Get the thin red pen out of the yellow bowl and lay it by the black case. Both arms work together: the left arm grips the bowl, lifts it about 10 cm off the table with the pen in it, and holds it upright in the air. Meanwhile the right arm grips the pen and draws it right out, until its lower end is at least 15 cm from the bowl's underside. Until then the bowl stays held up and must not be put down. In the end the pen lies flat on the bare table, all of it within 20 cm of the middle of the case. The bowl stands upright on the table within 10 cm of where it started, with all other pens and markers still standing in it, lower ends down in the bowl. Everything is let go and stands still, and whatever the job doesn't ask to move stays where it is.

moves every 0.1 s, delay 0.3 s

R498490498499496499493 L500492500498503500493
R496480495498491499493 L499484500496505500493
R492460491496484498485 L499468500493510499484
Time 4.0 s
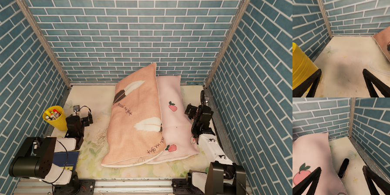C550 R578671382525537589595507470096 L395691381470531590595514527096

R487442490497478497488 L497456502491513499487
R477442486495473496483 L499455500487516500481
R468456481492471496488 L503465496482518500487
R458479477488470496485 L505478492479519500481
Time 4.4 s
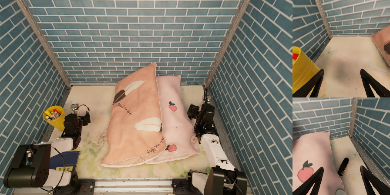C550 R578661380518538591597506478079 L393682382475533591597513522078

R453490475487471497490 L505484490478519499487
R461497479489477498495 L505492489482515499493
R460495479491478498491 L502495488484515498493
R457493478493477497491 L498498486485515498494
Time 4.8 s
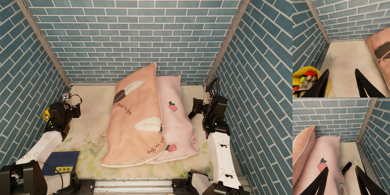C550 R570647376496542591600502503059 L392667383488543589599515506053

R460491480495480497494 L495497488487513499500
R459488478496479497490 L492498489488514499495
R458487477495479497491 L491502487488516499495
R463487480496481498495 L490503488489515498500
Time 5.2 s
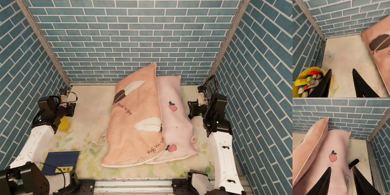C550 R558646372479549584597501523051 L389663380498554584599514494048

R462488479496480498491 L490502487490516498500
R461491478494480497491 L491500486490517498500
R463493480494481497495 L492499488491515498500
R466493481495482498490 L493502488492515498491
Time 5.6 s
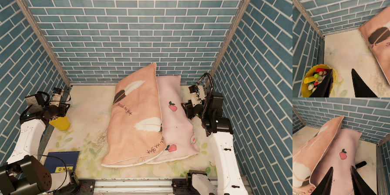C550 R547642367466552578591500541038 L383664377507563577598511482043

R472495482495485498490 L497506488492514498491
R474495483495486498495 L496508488493513497495
R477494485496487499500 L497506490494511498500
R481495487497489499500 L498503492496509498500
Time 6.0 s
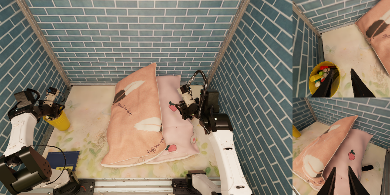C550 R537640362454557568583500556025 L378664374515569571595509471035

R484496488497491499495 L501503494498507498500
R485496490497492499495 L502504496499506498500
R487495491498493500500 L502506498499504497500
R488495492498493500500 L502508499500503497500
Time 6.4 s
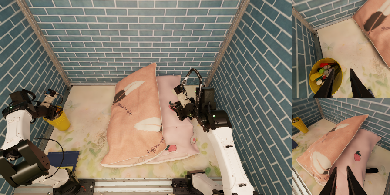C550 R531639359449560562577500564023 L376666372520573565593507464035

R489495491498493500500 L502509499500502497500
R488495492499493500500 L502510499500502497500
R491495492499494500500 L501507500500502498500
R493496493499495500500 L501503500
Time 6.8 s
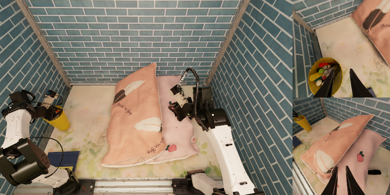C550 R528638358446561558574501567020 L376668372522573564592506462035

R495496495500497500500 L500502500
R496496496500497501500 L501502500
R496497496 L501502500
R497497496 L501502500
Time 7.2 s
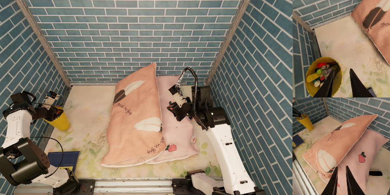C550 R527638357445562556572501569020 L376669372522574564592506461035

R497497496 L501502500
R497497496 L501502500
R497497496 L501502500
R497497496 L501502500
R497497496
R498497497
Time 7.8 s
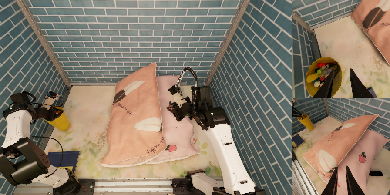C550 R526638357445562556572501569020 L376670372523573564592505461035

R499497498
R499497499
R499497499
R499497499
